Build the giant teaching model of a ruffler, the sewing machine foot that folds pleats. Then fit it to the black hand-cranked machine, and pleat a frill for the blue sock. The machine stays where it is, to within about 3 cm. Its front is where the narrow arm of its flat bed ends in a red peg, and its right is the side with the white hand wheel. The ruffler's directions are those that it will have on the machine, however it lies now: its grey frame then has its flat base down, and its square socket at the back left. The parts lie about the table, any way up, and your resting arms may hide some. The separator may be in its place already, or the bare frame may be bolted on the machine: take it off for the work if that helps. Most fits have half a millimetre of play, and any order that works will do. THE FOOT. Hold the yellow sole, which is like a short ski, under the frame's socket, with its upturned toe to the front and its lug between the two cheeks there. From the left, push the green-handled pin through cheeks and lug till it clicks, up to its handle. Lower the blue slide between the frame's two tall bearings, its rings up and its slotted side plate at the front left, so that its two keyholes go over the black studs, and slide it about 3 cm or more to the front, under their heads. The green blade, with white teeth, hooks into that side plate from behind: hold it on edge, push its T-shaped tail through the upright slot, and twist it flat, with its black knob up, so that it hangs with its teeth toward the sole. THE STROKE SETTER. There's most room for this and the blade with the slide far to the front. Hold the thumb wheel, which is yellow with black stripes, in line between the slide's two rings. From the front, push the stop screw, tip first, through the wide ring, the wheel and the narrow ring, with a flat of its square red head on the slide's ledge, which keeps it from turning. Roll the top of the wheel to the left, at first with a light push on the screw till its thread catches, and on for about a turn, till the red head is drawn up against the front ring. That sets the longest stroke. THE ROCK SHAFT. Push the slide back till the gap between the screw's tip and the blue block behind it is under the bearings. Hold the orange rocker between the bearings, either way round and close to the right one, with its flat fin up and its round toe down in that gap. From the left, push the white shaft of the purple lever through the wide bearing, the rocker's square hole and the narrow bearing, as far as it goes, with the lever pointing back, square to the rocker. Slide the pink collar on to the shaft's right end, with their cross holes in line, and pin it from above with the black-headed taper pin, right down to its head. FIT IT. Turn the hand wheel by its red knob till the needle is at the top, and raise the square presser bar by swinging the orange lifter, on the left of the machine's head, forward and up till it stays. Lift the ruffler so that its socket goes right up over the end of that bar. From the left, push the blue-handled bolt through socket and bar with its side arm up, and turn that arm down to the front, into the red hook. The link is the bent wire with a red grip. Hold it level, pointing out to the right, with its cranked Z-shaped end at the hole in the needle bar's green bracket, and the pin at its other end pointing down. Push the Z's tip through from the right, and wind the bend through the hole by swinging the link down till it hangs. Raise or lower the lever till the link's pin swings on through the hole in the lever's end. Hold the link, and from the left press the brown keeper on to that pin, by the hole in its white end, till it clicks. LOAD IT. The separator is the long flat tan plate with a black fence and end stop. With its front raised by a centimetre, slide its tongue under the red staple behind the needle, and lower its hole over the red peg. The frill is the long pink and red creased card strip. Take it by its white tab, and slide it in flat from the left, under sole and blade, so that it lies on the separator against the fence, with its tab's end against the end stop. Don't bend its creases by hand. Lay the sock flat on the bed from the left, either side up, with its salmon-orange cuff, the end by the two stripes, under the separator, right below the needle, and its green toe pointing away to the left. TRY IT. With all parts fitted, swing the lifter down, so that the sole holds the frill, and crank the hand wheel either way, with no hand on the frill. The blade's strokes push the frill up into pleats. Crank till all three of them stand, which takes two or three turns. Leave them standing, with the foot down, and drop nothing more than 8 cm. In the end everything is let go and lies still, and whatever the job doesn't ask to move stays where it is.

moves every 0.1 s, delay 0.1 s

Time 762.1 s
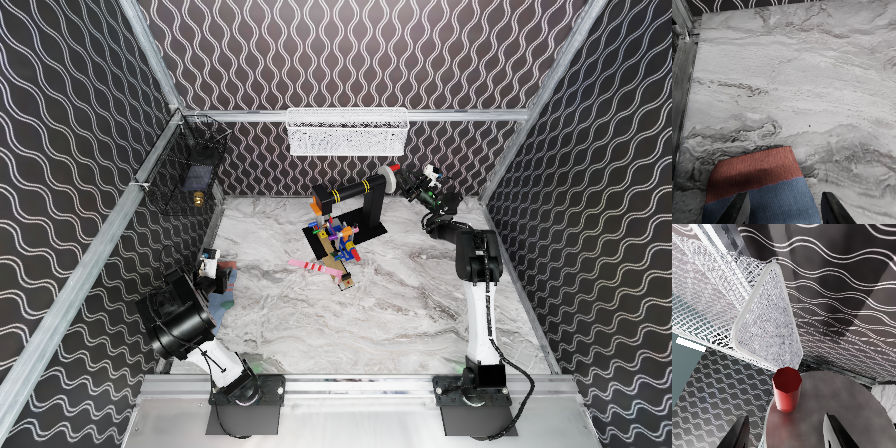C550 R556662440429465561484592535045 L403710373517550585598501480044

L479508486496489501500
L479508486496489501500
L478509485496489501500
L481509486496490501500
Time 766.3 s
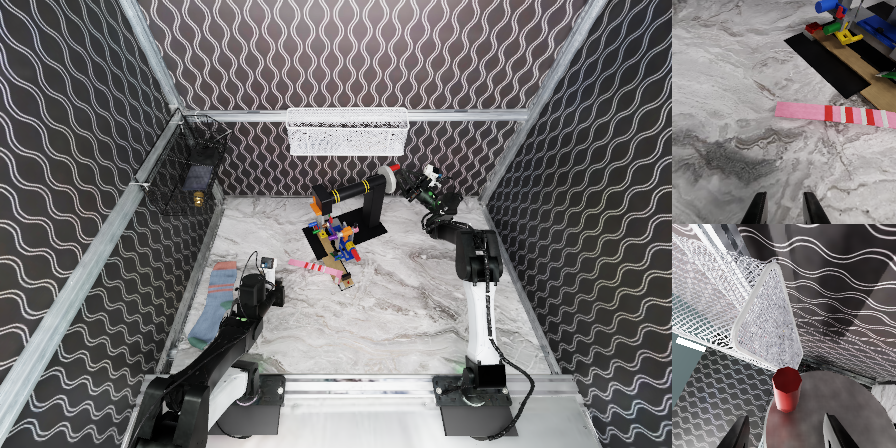C550 R556662440429465561484592535044 L454703358516555582599495484023

L525498508502496498500
L534498509503499498500
L527493510504498498500
L528490513505498497500
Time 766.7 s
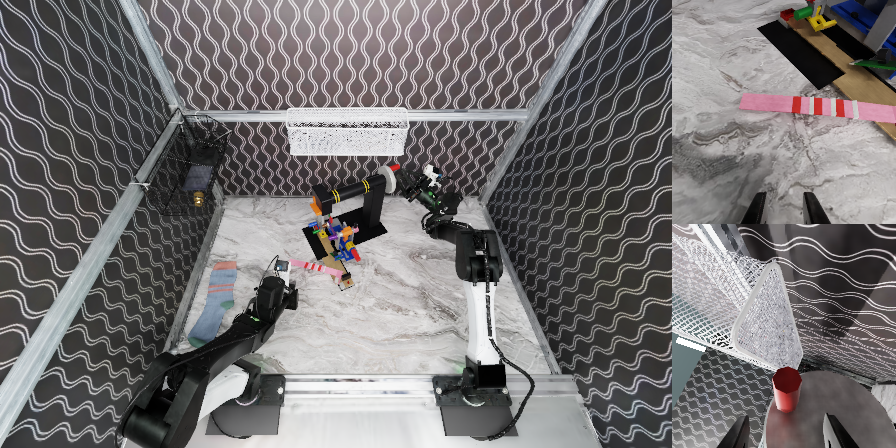C550 R556662440429465561484592535044 L463706357518557580598494482023

L532489514505498497500
L541495512503500497500
L531495511503499498500
L530496511503498498500
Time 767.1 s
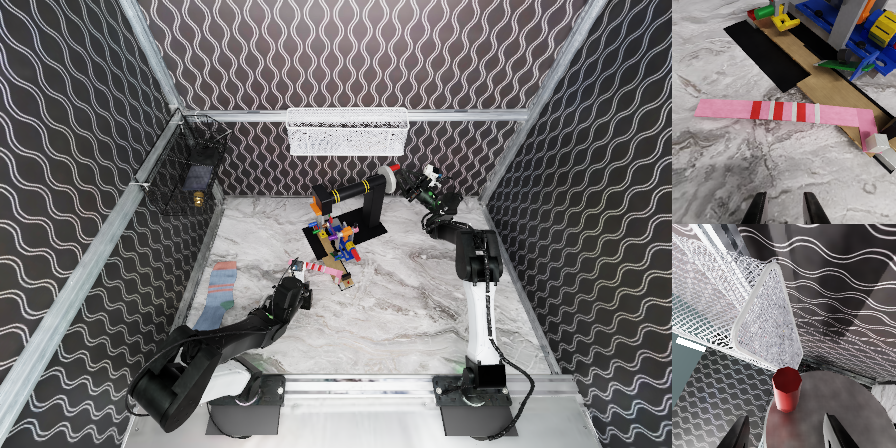C550 R556662440429465561484592535044 L476708357523557579597493477023

L532497511502498498500
L537500510501500498500
L533500509
L525500508502499499500
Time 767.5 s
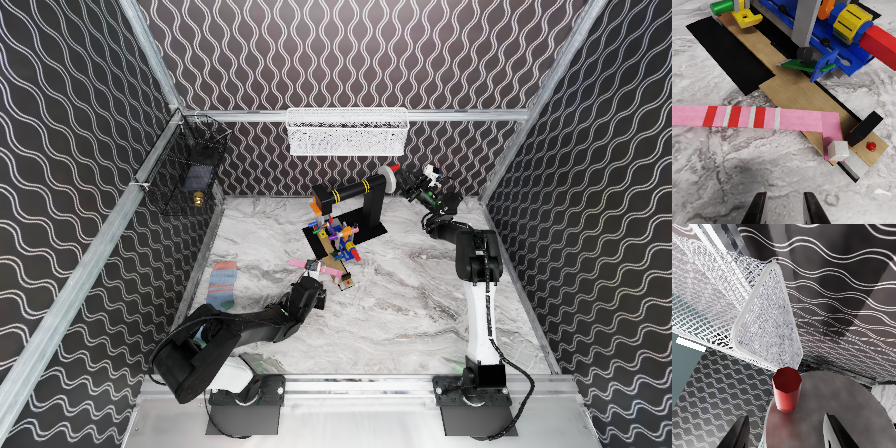C550 R556662440429465561484592535044 L486709358526558577596491474023

L521500507502499500500
L518500507502500501500
L516500506
L513500505501500501500
